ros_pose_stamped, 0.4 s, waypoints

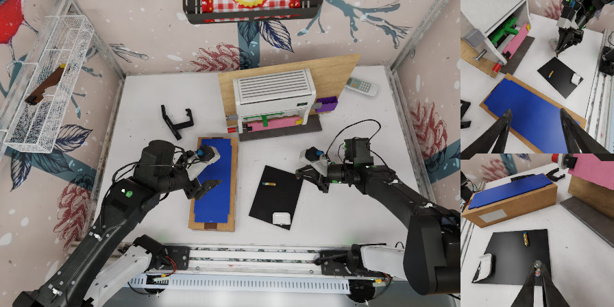R 260 -148 77, 18 83 -53, 94 -30 -16, 10. L 224 116 199, 39 -66 -64, -86 -50 0, 71. Camera 0 5 853, 39 8 -92, 3 -100 -8
right_pose: {position: {x: 0.2602, y: -0.1481, z: 0.0769}, orientation: {x: -0.728, y: -0.483, z: -0.349, w: 0.338}}
right_gripper: {position: 0.0096}
left_pose: {position: {x: 0.2239, y: 0.1157, z: 0.1992}, orientation: {x: 0.786, y: -0.451, z: 0.368, w: 0.211}}
left_gripper: {position: 0.0706}

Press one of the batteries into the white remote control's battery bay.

right_pose: {position: {x: 0.2557, y: -0.1695, z: 0.0807}, orientation: {x: -0.832, y: -0.445, z: -0.193, w: 0.271}}
right_gripper: {position: 0.0050}
left_pose: {position: {x: 0.2239, y: 0.1158, z: 0.1993}, orientation: {x: 0.786, y: -0.451, z: 0.368, w: 0.211}}
left_gripper: {position: 0.0718}
